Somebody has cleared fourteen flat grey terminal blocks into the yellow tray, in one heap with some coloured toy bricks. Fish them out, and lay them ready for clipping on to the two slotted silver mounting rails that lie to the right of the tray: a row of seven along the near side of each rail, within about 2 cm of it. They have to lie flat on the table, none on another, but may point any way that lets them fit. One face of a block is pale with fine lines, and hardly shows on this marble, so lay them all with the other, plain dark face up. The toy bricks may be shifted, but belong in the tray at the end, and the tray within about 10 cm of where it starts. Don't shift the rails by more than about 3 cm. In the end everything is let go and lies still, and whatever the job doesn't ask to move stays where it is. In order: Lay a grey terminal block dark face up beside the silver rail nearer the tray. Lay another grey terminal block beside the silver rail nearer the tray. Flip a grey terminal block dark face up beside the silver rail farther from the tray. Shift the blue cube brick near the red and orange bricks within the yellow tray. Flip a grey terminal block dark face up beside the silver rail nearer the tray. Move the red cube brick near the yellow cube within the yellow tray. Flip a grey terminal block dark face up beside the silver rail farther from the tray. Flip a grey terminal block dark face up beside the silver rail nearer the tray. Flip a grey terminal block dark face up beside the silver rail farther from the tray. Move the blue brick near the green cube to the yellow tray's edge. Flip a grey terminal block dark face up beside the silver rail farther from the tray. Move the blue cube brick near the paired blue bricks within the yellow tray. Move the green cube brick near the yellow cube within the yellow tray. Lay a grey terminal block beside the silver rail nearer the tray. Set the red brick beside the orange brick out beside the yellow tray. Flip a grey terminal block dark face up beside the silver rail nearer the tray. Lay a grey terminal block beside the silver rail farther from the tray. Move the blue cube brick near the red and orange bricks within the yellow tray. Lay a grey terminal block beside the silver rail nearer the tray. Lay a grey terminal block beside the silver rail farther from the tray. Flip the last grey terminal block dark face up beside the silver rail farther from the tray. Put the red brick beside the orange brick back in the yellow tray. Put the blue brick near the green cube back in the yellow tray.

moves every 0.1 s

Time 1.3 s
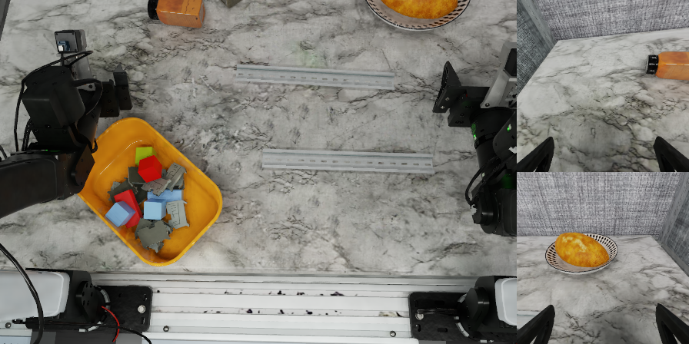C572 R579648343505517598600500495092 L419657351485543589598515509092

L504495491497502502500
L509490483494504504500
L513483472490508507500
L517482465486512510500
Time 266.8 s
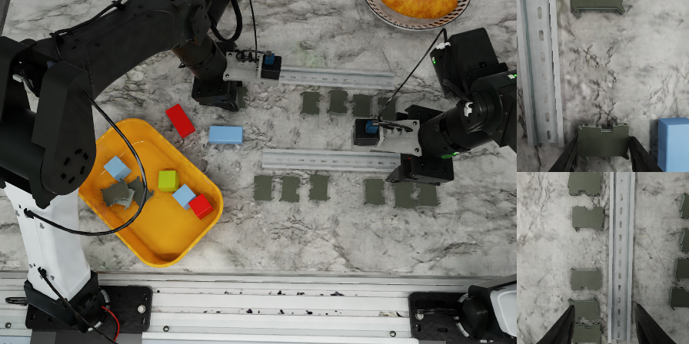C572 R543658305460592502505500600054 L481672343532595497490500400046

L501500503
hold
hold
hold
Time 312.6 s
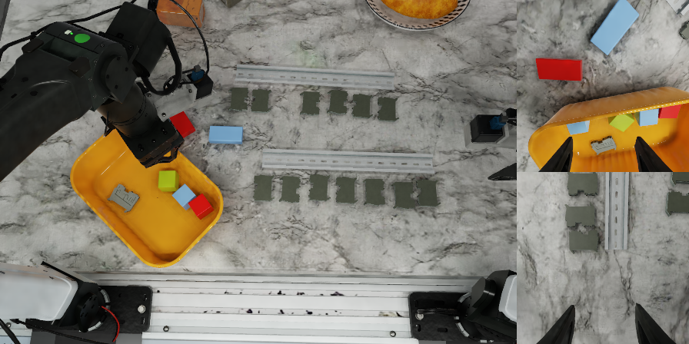C572 R580655305460592502505500600054 L452654312506600502561498420057

L464496473499480505500
L464496473499479505500
L466498474498481505500
L468498475498483505500
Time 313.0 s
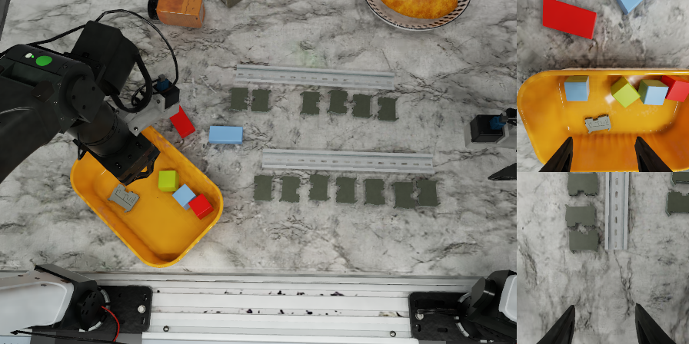C572 R580655305460592502505500600054 L443653305503600502574499433057

L472499478499485505500
L474499478499486505500
L477498481499488504500
L480498484499490504500
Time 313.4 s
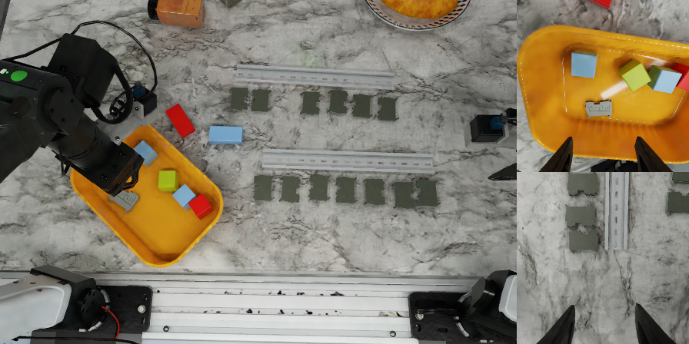C572 R580655305460592502505500600054 L437653301500600501582500443057

L483499486499492503500
L487503488499495503500
L490506491499497502500
L493508493499498502500
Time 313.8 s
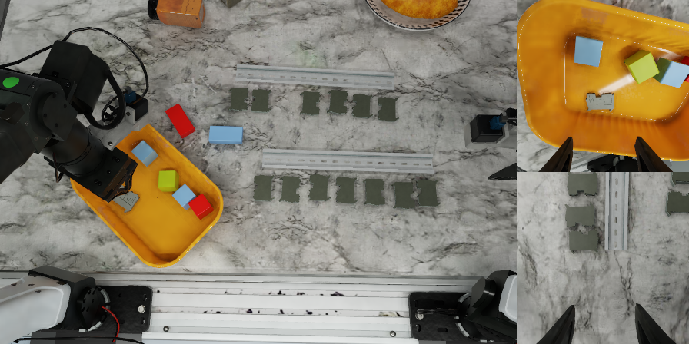C572 R580655305460592502505500600054 L435654298499600499585500447057

L494509496
L495508498
L495506498
L495503499
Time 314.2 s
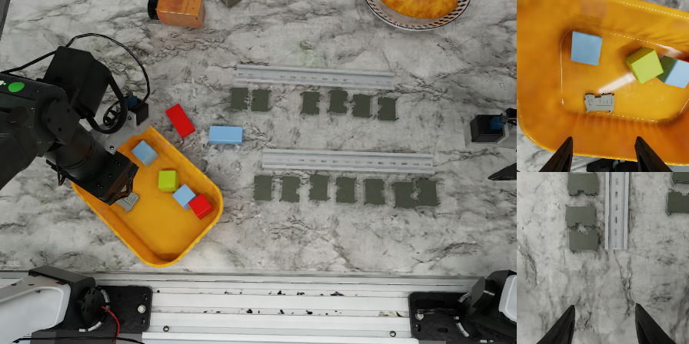C572 R580655305460592502505500600054 L435656298499600498585500447057

L495502499
L495501499
L495501498
L495501498
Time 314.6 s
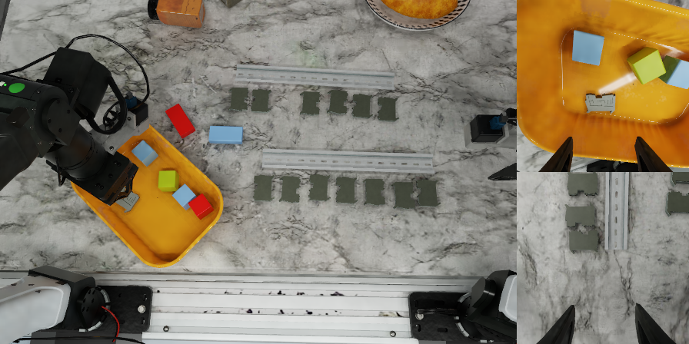C572 R580655305460592502505500600054 L434657298498600498585500447057

L496500499
L498499500
hold
hold
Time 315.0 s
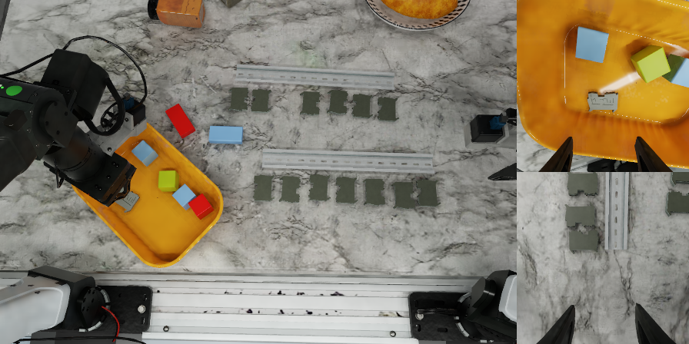C572 R580655305460592502505500600054 L433656298498600499585502448057

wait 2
L500512500
L499523500500500501500
L499526500
L500523504
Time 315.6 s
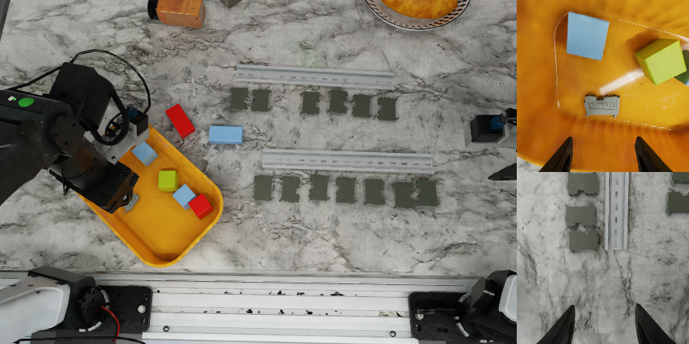C572 R580655305460592502505500600054 L433662296497600498585502448057

L501520507
L501519506
L500516504
L500511504
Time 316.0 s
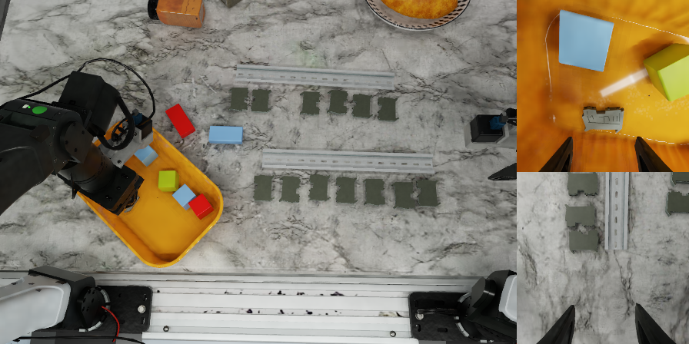C572 R580655305460592502505500600054 L433667297497600499585502448057

L500509504
L500510503
L500512501
L500512501
